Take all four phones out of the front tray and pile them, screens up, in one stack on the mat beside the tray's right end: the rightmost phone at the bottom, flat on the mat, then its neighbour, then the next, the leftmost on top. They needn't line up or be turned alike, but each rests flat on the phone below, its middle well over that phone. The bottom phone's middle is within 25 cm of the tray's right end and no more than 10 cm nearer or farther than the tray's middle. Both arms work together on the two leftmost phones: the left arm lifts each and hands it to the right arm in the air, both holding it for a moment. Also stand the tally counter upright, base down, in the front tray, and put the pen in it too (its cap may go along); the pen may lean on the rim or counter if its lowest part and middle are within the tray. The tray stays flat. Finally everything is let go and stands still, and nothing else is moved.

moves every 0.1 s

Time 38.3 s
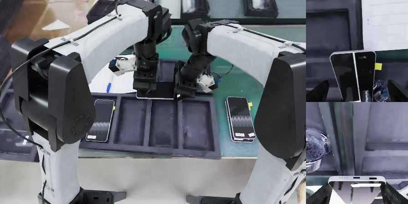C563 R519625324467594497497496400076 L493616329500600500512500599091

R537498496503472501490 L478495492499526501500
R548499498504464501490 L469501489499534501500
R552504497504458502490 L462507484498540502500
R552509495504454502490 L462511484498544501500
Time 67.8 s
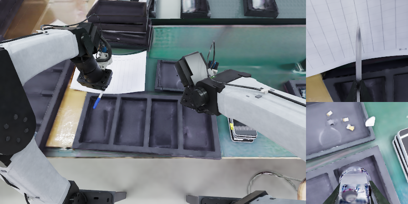C563 R539622312520588542592498460038 L451629329503600508597499474006

R504512455501489501490 L495488441506520498495
R500522473502492501490 L495490443506520498495
R498530487500495500490 L496498457507517498495
R499531491499496499490 L498506470507514498495
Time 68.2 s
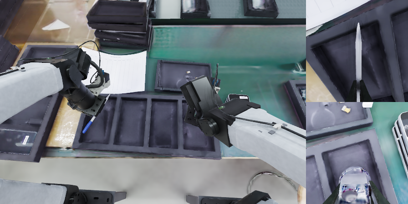C563 R539629304517587546594500466038 L449631308506599508591498459006

R498524495499497499490 L499513488506510498495
R499520494498497499490 L501517499505507498495
R499512494 L501511507505504498495
R499507495 L501508505503503499495
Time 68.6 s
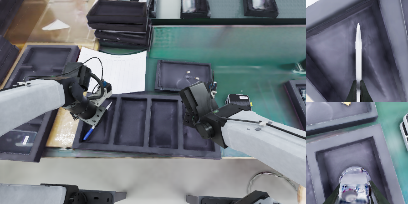C563 R539634304516587546594500467038 L448638305507599510589499454006

R499505494499498500533 L501502505503502499495
R499504494499498500533 L501498506503502499495
R500505494499499500523 L501497506503502499495
R500505493 L501497506503502499495
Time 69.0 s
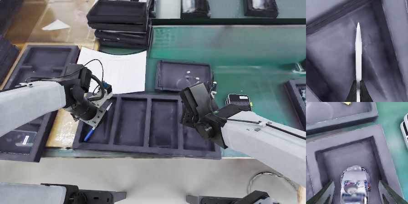C563 R539634304516587546594499467070 L448639304507599510589499454006

R499504494 L501497506503502499495
R498501497 L501496506503502499495
R498499499 L501496506503502499524
L501496506503502499525
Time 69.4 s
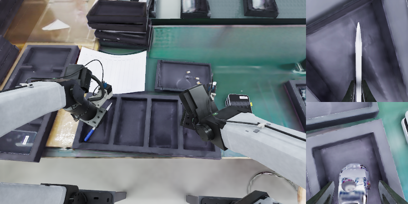C563 R539635303516588545595499468070 L448639304507599511589499454020

L501496506503502499517
L501496505502502499500
L501496504
L501496504
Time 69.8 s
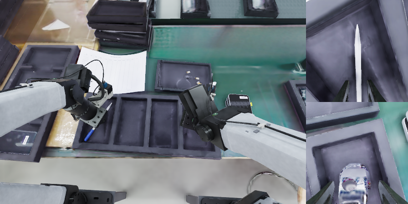C563 R539635303516588545595499468070 L449639305508599511588499452029

L500496504
L500496504
L500496504
L500496504
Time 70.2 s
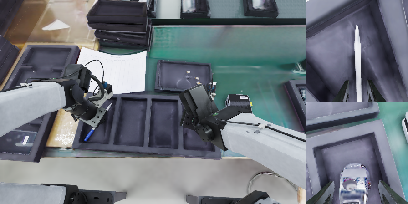C563 R539635303516588545595499468070 L449639305508599512588499452029

L500496504
L500497503
L500498501
hold
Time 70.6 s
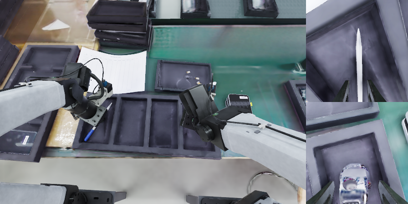C563 R539635303516588545595499468070 L449638306508599513588499452029

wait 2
R498489495 L499487500
R495477490 L498475500
R493463491 L497462503
R490452498504502502500 L496456505504500500500
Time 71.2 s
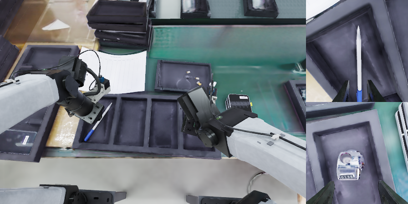C563 R539630296517590540596495471070 L448630305508599511588498453029

R497441512506502502500 L492452505503500500500
R506437522507503502500 L487450505
R511444526506502502500 L486456507503501500500
R513453524505501501500 L487464507503502500500
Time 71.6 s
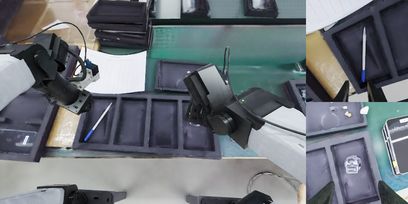C563 R540613300516589543595498468070 L444614306508599512589499454029

R508471516 L493480504502502500500
R503482511 L497492502
R501489508
R501490508
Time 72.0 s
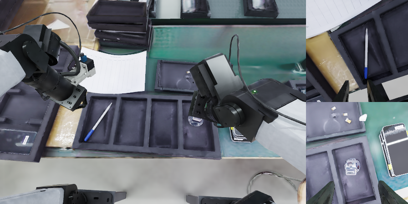C563 R541609301516589544595498470070 L442610307508599513588499453029

R501490508
R501490508
R501492506
R501496503
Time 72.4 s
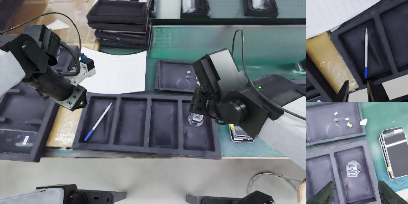C563 R541607303515588546595499469070 L442610307508599513588499453029

hold
hold
hold
hold
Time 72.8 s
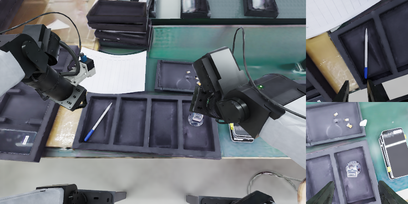C563 R541607303515588546595499469070 L443610307508599513588499453029

hold
hold
hold
hold
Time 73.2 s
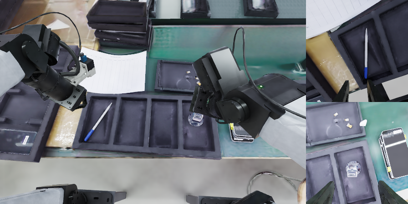C563 R541607303515588546595499469070 L442610307508599513588499453029

hold
hold
hold
hold
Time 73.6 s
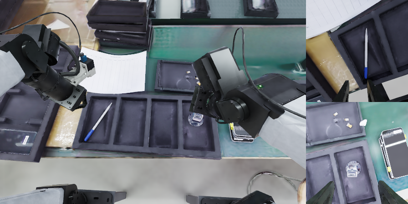C563 R541607303515588546595499469070 L443610307508599513588499453029

done
